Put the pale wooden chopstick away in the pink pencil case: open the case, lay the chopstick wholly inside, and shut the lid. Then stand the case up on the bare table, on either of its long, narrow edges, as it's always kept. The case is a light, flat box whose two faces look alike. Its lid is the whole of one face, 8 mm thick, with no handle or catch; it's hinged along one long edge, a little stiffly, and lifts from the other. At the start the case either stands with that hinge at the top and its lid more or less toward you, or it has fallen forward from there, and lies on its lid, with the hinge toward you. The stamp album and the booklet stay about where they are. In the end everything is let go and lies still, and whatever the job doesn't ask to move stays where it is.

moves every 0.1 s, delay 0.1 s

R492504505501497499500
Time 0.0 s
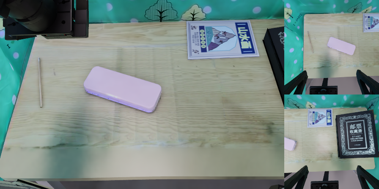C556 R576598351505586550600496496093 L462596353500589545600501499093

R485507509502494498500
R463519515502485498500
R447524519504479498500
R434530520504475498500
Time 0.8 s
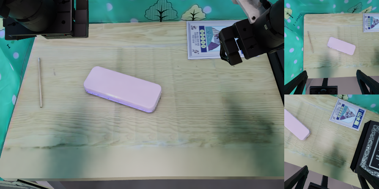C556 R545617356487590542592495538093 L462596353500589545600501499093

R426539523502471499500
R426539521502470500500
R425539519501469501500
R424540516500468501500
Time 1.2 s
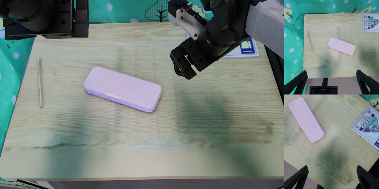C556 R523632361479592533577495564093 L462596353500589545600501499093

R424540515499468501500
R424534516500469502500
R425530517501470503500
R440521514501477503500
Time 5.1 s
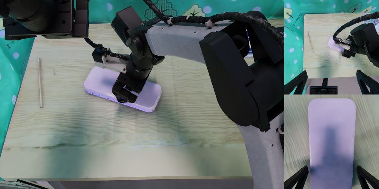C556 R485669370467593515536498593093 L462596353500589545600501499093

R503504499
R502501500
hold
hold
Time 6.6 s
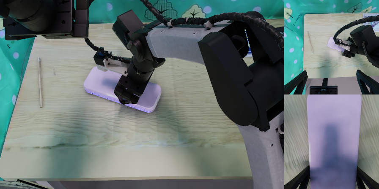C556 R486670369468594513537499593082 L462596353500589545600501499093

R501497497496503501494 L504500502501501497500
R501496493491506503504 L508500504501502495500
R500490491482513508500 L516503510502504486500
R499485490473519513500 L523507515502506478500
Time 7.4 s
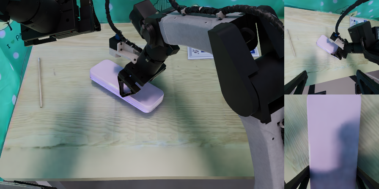C556 R489667370453588498559533574082 L468603360527586542596472497093

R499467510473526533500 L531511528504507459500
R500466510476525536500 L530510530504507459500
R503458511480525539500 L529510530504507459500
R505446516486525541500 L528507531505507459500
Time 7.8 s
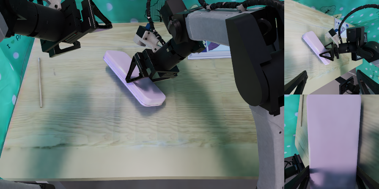C556 R493664372430571493563567540083 L473612367558571539578438496093

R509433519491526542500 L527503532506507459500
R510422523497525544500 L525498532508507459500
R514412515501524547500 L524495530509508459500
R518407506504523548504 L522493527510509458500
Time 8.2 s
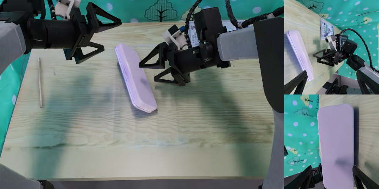C556 R499655374411544511544589507077 L479621375581545537550413497093

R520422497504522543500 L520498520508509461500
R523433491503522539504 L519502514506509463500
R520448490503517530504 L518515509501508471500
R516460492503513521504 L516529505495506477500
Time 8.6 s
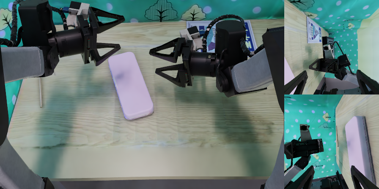C556 R503646373406518528517598495069 L483627383592518535520402497093

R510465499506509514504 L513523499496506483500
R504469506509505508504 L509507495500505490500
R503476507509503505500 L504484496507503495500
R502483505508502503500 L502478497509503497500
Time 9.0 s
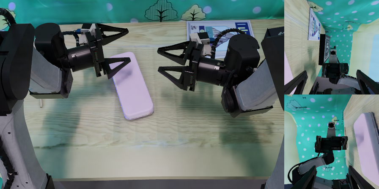C556 R505640370406506535504600492061 L486639384595507532505400508093

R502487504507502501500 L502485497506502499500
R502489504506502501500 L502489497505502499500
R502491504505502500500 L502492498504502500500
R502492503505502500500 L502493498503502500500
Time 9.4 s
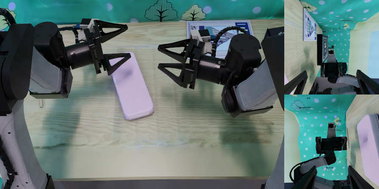C556 R505638371407504536502600495061 L486636384595504531503400503093

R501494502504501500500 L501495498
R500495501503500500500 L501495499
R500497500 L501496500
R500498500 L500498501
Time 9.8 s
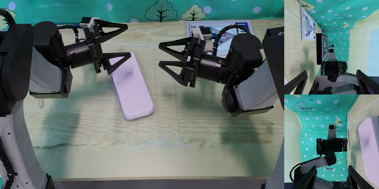C556 R506637371407503537502600497061 L486635383595503530503400502093

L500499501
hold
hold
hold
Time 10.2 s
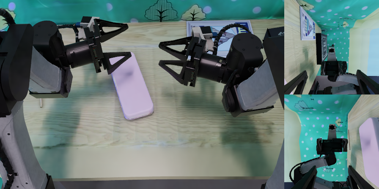C556 R506637371407502537502600498061 L486635383595503530503400501093

R499510500498500496500 L497508498496500505500
R499521500495500491500 L495517495492501509500
R497532495495498480500 L489511490491502515500
R495540490494495469500 L485506486490503519500
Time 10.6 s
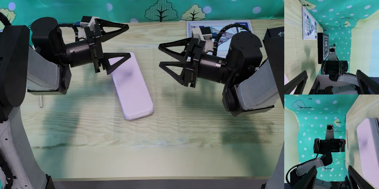C556 R506639371407507537507600498061 L486635383595508529508400503093

R493540487497493458514 L479497485492502522500
R492543483498491450500 L475494483492502524500
R491547480498489443500 L472492483491501527500
R493548480499489438500 L470488484491501530500
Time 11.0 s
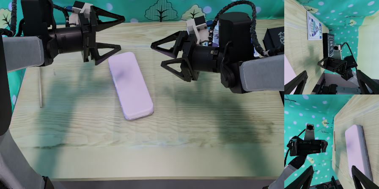C556 R504641374413534537538592505074 L482627383593524528525403500093

R496544481500490436500 L468484484492501531500
R499541482501491437500 L468483484493501531500
R503542483500493439508 L472489485493501527500
R506545486498494441507 L477495486492500522500
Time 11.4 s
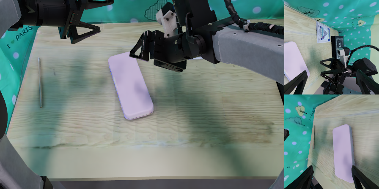C556 R496643373439571535579559519076 L474614385583547531550414496093

R505543487498495445509 L483502490492500515500
R503536488500495449506 L487506495493499509500
R498529489500496461509 L491513497493499505500
R493523491499496472507 L493516499493499502500
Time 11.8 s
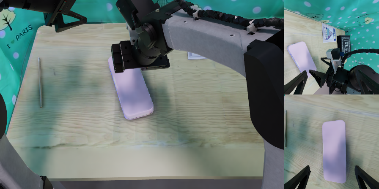C556 R489650373474590535595517528087 L471608384575558532563422494093

R501519493498499482500 L494515500494499501500
R507517493497500487500 L495514502494499501500
R510516492496501491500 L495514502494498501500
R508515492496501492500 L495513502494498501500
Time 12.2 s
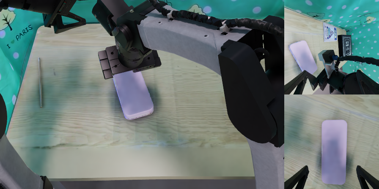C556 R487651373485592537595503530092 L471609383574559531563423494093

R506515492496501494500 L495512501495499500500
R505514492496500494500 L497508501496499500500
R503513493496500495500 L499504500
R502510494497500496500
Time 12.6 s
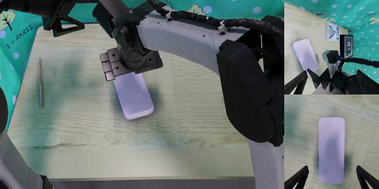C556 R488653372489593536595500530092 L469612384574561529564423499093

R500504497
hold
R499497501
hold
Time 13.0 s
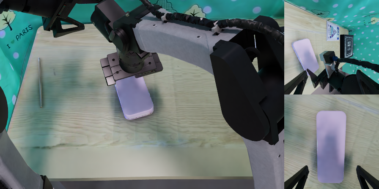C556 R489655370492594533595497531092 L469612384574561529564423500093

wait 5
R499506500500501501500
R499512500
R498523499500502501500
R498532498
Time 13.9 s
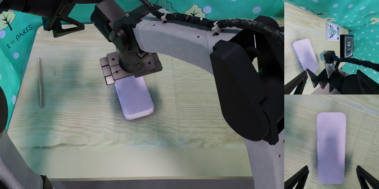C556 R488656371491594534595498530092 L469612384574561529564423500093

R498530498
R497528500
R498523502
R498520503
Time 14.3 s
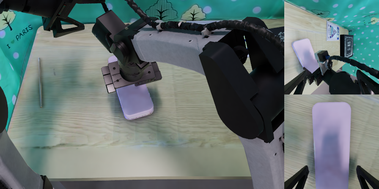C556 R488663370492594533596498529092 L469612384574561529564423500093

R499519502
R500518501
R501517500
R501518500
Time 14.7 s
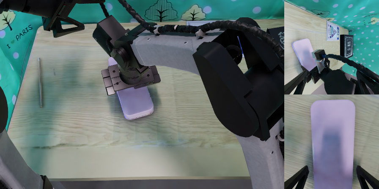C556 R487667371491594534596499529092 L469612384574561529564423500093

R501515500
R502515500
R502515499
R503513499
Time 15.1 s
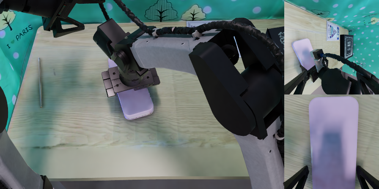C556 R487669371491593534596499529092 L469612384574561529564423500093

R503512498
R503510498
R503509498
R503509498
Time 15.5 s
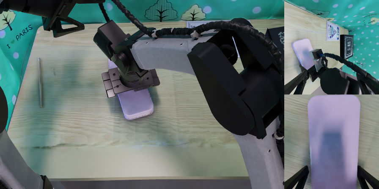C556 R487670371491593535596499529092 L469612384574561529564423500093

R503509498
R503508498
R502505499
R501502500
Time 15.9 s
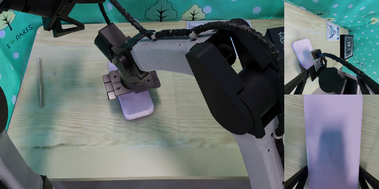C556 R488672370491594534596498529092 L469612384574561529564423500093

hold
hold
hold
hold
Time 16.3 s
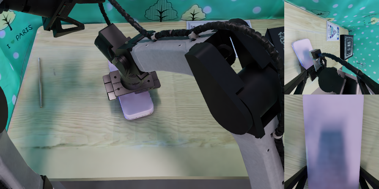C556 R488672371491594534596499529092 L469612384574561529564423500093

R501500500500500500493
R501500500500500500493
R501499501500500500486
R500499501500500500486
R500499501500500500486
